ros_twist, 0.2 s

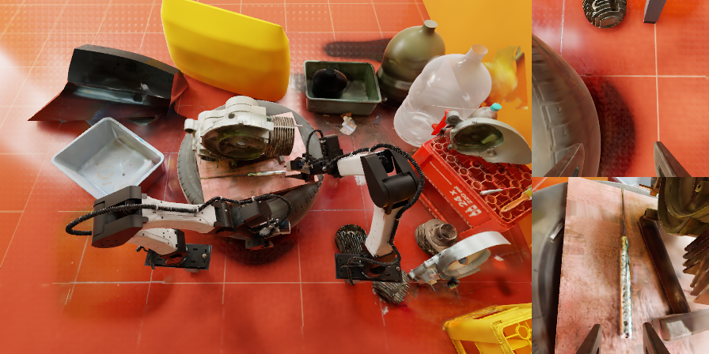R 318 -39 266, 3 88 -48, 93 14 33, 34. L 71 14 273, 4 -54 -84, -100 -9 1, 56. Camera -177 8 1176, 46 3 -89, 7 -100 0

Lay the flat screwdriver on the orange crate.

right_twist: {linear: {x: 0.014, y: 0.009, z: -0.042}, angular: {x: 0.00, y: 0.00, z: 0.00}}
right_gripper: {position: 0.035}
left_twist: {linear: {x: 0.000, y: 0.000, z: 0.000}, angular: {x: 0.00, y: 0.00, z: 0.00}}
left_gripper: {position: 0.056}
